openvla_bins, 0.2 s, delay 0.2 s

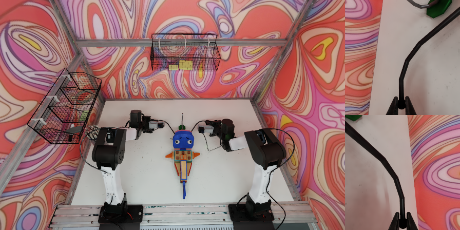R 221 44 1022, -42 -44 79, 10 -89 -44, 10. L -103 40 1024, 58 -19 79, 9 98 18, 10. Camera 891, 0 -63 -78

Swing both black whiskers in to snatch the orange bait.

125 135 131 123 127 124 11 132 136 130 123 131 133 11
